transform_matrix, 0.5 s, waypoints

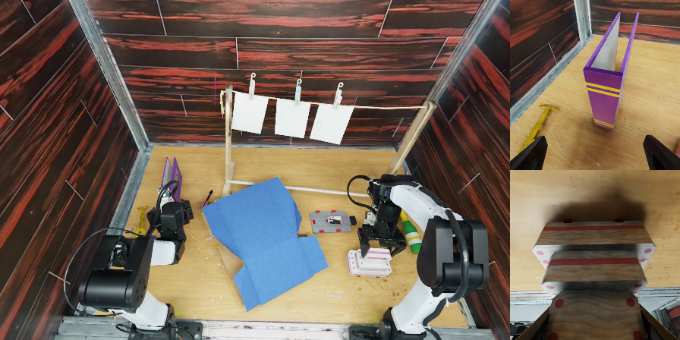R 218 -306 96, -41 1 -91, -6 -100 1, 74. L 376 367 87, 82 41 -41, 42 -91 -7, 91. Camera -101 53 893, 63 2 -78, 3 -100 0
right matrix: 0.909 -0.056 -0.414 0.218 -0.057 -0.998 0.010 -0.306 -0.414 0.015 -0.910 0.096; gripper: 0.074
left matrix: 0.399 0.418 0.816 0.376 0.110 -0.905 0.410 0.367 0.910 -0.074 -0.408 0.087; gripper: 0.091

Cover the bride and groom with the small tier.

right matrix: 0.912 -0.056 -0.407 0.219 -0.057 -0.998 0.010 -0.306 -0.407 0.014 -0.913 0.098; gripper: 0.071
left matrix: 0.399 0.418 0.816 0.376 0.111 -0.905 0.410 0.367 0.910 -0.073 -0.407 0.087
